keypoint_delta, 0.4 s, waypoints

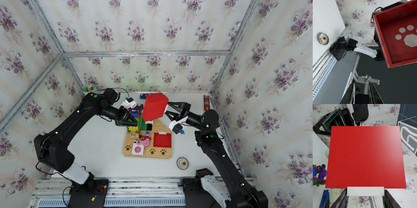R 55 494 387, -89 -14 42, 24 -95 19, 49. L -102 551 342, 91 24 -33, 20 -97 -13, 22. Camera 887, 0 77 64, 100 0 0

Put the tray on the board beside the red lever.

R489540483499439470477520438 L500500500499505501501496500
